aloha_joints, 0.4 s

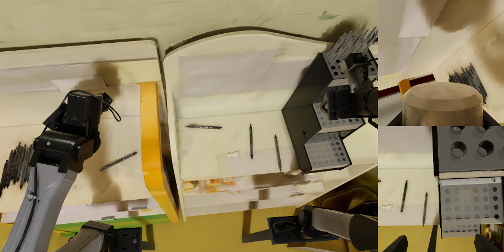R joints -13 77 99 -84 -5 -13, 275 -355 303, 47 -1 -88, 2 -100 1, 73. L joints -15 66 73 -61 -41 39, 286 351 281, 59 53 -60, -36 -50 -79, 69. Camera -37 50 876, 44 -2 -90, -7 -100 -1
[-0.267, 1.144, 1.275, -1.073, -0.723, 0.684, 0.75, -0.226, 1.338, 1.727, -1.472, -0.090, -0.223, 0.79]

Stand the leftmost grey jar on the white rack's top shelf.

[-0.473, 1.221, 1.372, -0.956, -0.844, 0.801, 0.31, -0.226, 1.338, 1.727, -1.472, -0.090, -0.223, 0.79]
